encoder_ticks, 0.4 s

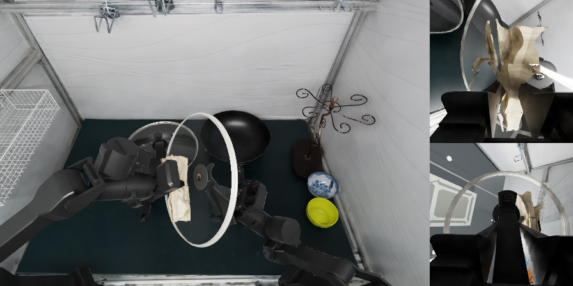R joints 41 60 14 85 -23 109, 166 -71 359, 29 76 58, 18 55 -82, 26. L joints -52 70 86 -54 9 -59, 184 21 350, 35 -71 -61, -11 -67 73, 20. Camera -136 -66 890, 65 -2 -76, -2 -100 0
2513,2732,2204,3020,1790,3285,26,1452,2844,3022,1438,2150,1373,20

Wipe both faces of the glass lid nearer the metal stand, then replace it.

2505,2731,2207,3017,1779,3291,0,1418,2882,3091,1426,2134,1348,0
